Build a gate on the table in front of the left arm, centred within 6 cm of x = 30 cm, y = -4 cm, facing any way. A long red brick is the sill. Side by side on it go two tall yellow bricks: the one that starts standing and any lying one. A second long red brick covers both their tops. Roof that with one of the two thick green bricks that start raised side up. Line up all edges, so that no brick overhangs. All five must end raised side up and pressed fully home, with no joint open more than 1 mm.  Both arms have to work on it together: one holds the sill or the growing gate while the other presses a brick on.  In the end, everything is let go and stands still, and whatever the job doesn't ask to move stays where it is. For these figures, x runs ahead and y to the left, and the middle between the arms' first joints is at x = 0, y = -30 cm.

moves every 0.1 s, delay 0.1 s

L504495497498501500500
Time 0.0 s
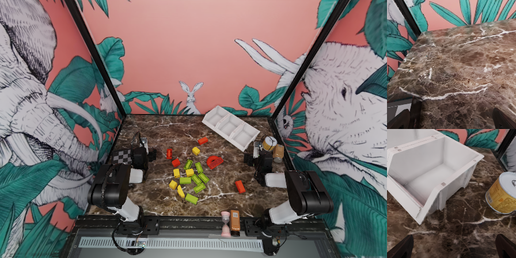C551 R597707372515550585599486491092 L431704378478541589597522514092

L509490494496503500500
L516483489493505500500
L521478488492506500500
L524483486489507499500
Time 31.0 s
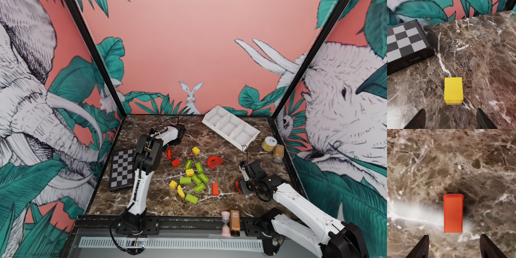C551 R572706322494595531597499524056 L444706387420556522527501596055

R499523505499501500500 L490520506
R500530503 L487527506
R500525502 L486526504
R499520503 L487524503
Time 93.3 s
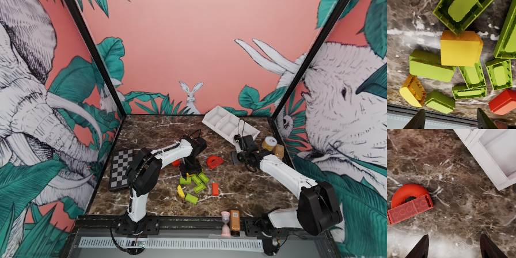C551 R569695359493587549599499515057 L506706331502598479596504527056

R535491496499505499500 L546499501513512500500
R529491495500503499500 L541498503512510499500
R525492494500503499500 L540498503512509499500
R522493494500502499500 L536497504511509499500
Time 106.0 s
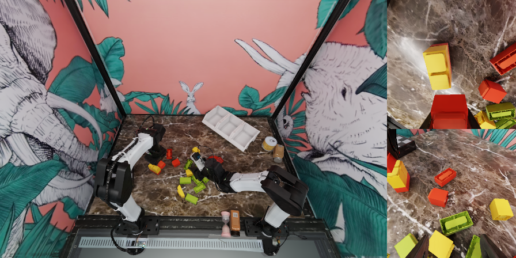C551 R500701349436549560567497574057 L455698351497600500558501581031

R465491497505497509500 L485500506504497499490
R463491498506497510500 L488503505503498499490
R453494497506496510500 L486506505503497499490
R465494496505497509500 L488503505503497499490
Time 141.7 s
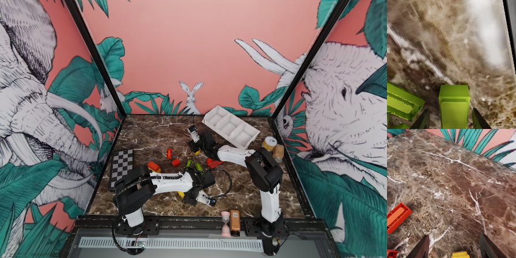C551 R502696388449556565578499562056 L503718310504600501458503409046

L489513498498501505500
L489512498498501505500
L489512498498501505500
L489512498498501505500
L489513498498501505500
L489512498498501505500
L490511498498501504500
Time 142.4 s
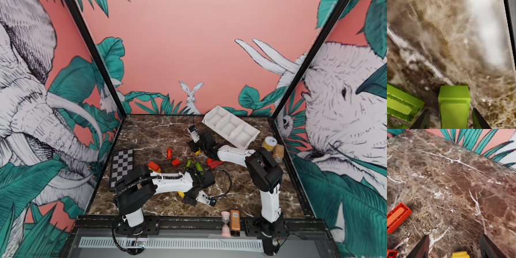C551 R502696388449556565578499562056 L503719309504600501458502409046

L492509499499501503500
L492508499499501503500
L492508499499501503500
L493508499499501503500
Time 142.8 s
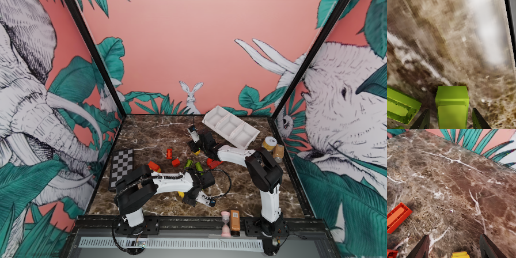C551 R502696388449556565578499562056 L503720309503600501458502409046

L493508499499500503500
L493508499499500503500
L493508499499500503500
L493508499499500503500
L493508499499500503500
L493507499
L495504500
L498501501
hold
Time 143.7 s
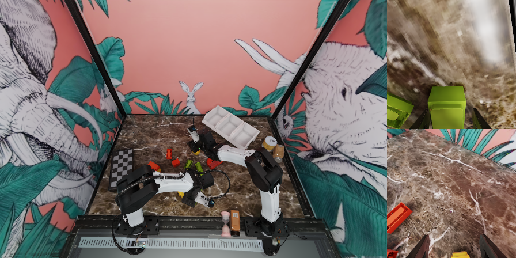C551 R502696388449556565578499562056 L501721309501600499458500409046

hold
L500500501500501500460
L500500501500501500460
L500501501500501500471
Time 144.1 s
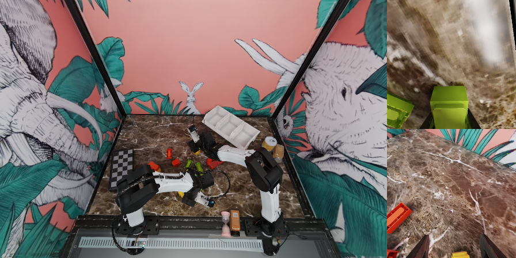C551 R502696388449556565578499562056 L501721309501600499458500409031

L500501500500501500471
L500501500500501500471
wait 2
L499487500
L499473500
L501460501
L503449502
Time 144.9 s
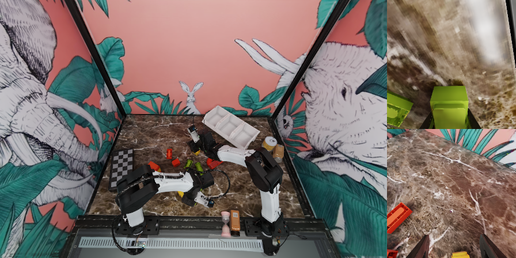C551 R502696388449556565578499562056 L500720309499600499457499410031

L502459501501497498490
L498474499501494500490
L495487497500479501490
L497491498500465501490
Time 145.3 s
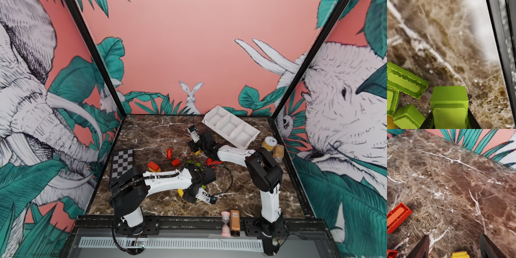C551 R502696388449556565578499562056 L502710310501600500460500408031

L500491500501446500490
L501491501501432499490
L502490501502423499490
L503491501502418499490
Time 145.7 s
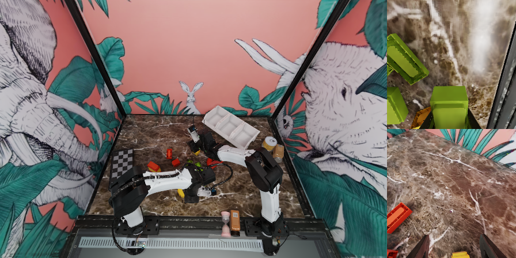C551 R502696388449556565578499562056 L501710309499600500506500400031

L503491501502415499490
L503491502502414498490
L503491502502413498490
L503491502502413498490
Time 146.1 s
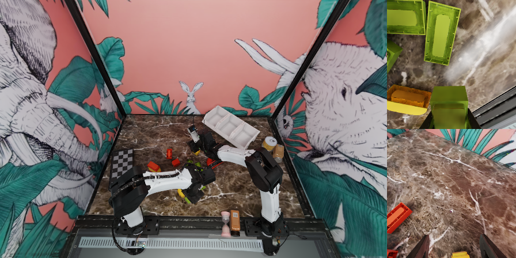C551 R502696388449556565578499562056 L502710308498600500582502442031

L503491502502413499490
L503491502503413499490
L489486502503432499490
L475481501503452498490
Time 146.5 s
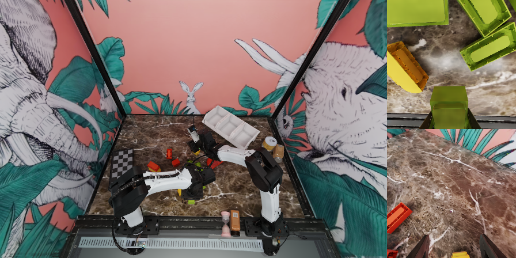C551 R502696388449556565578499562056 L502710308497600500600503508031

L474481501503471498490
L467480503502480500490
L464482506501484501490
L455483507501485502490
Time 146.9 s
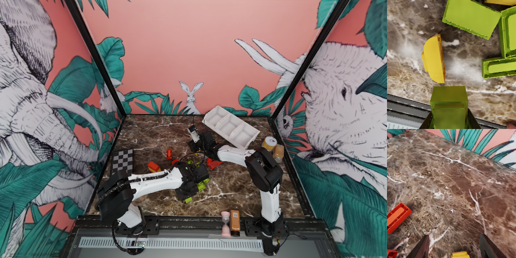C551 R502696388449556565578499562056 L496706310500600501592499539031

L464485503500490502490
R500497493501499501500 L465485505501491502490
R500494486502498502500 L464486510500491502490
R501491480503497502500 L456484514500490502490
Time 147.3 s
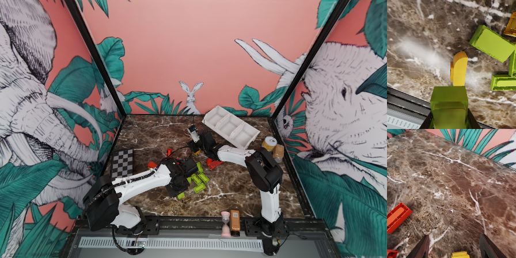C551 R502698387450557565578499562056 L484701314501600502584499554031

R500486483503498503500 L466486508500494502490
R492475478506496506500 L468487508500495502490
R488471473508495508500 L467487511500495502490
R487475464509494508500 L460485517501492502490
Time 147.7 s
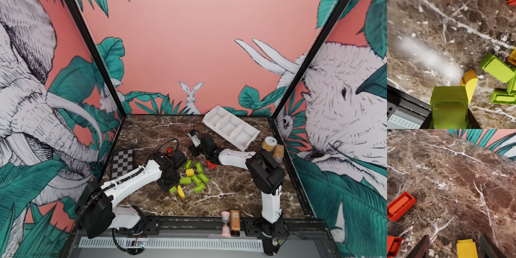C551 R502699380447556564576499565056 L474698320500600501578499563031

R489477473507495507500 L470485512501495501490
R485482474508495508500 L474483515502497501490
R482485474508496509500 L473482521502496501490
R479491466509495509500 L468482527503493501490
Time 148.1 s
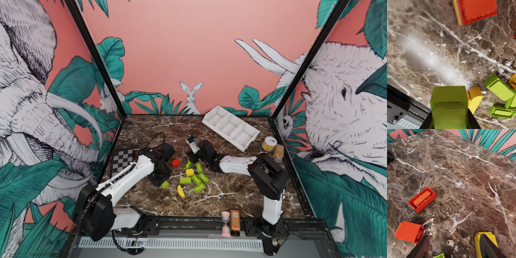C551 R498699371442552562572499569056 L465696325500600501572500569031

R482488473507496508500 L476486520502496501490
R480487477508496510500 L479490519501497501490
R478489480508497511500 L479491521500496501490
R475497475507497510500 L475490528501493501490
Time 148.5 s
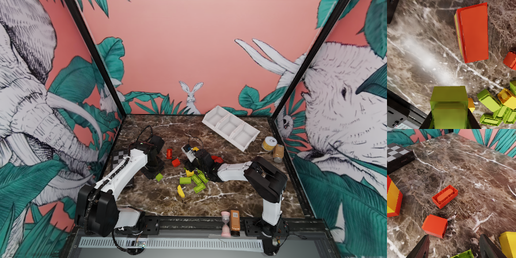C551 R491699361434544561567498574056 L456694333500600502565499576031

R478502477505497507500 L481491522501495501490
R477507478504497507500 L486494521502496501490
R476507480505497508500 L488496523502496501490
R471509477505496508500 L487498529502494501490
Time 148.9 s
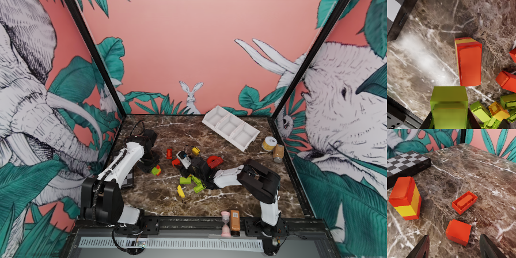C551 R482702353428537558562498578056 L451693340500600501559500581031

R478505481504497506500 L490496524503496501490
R474499484504497508500 L495499523503496501490
R472492489505498510500 L498501521503496501490
R471492491505498509500 L498503521503496501490
